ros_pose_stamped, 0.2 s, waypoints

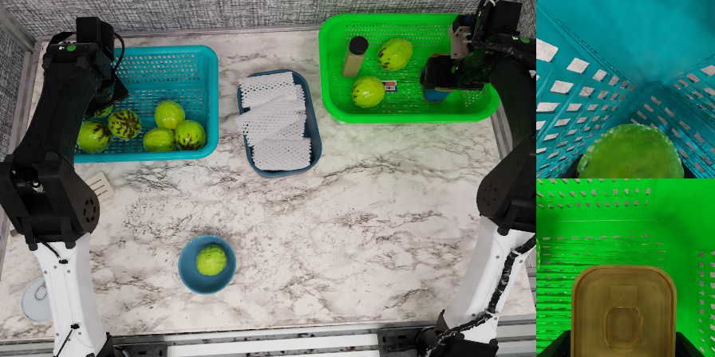R 570 -424 44, 40 -3 -92, -9 -100 -1, 75. L 553 374 37, 20 43 -88, 62 -75 -23, 60. Camera 143 5 750, 28 -2 -96, -5 -100 0
right_pose: {position: {x: 0.5701, y: -0.4238, z: 0.0443}, orientation: {x: 0.978, y: -0.045, z: 0.204, w: 0.006}}
right_gripper: {position: 0.0746}
left_pose: {position: {x: 0.5534, y: 0.3735, z: 0.0369}, orientation: {x: -0.920, y: -0.307, z: -0.167, w: 0.178}}
left_gripper: {position: 0.0602}

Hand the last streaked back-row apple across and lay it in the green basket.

right_pose: {position: {x: 0.5693, y: -0.4202, z: 0.0818}, orientation: {x: 0.977, y: -0.046, z: 0.206, w: 0.007}}
right_gripper: {position: 0.0752}
left_pose: {position: {x: 0.5532, y: 0.3724, z: 0.0801}, orientation: {x: -0.918, y: -0.310, z: -0.171, w: 0.177}}
left_gripper: {position: 0.0528}
